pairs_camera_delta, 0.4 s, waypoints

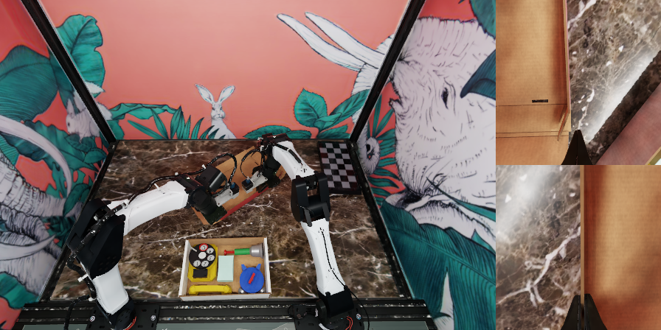R 47 100 997, -30 72 63, -61 -65 45, 3. L -103 176 885, 25 47 85, 60 61 -52, 0. Camera 870, 0 -64 -77

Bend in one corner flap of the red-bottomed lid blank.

R: position x=+1 y=+0 z=+1 rotation rx=-0.1 ry=-0.2 rz=-0.3 grip=-3 | L: position x=-8 y=+23 z=+36 rotation rx=+1.7 ry=+0.3 rz=-1.6
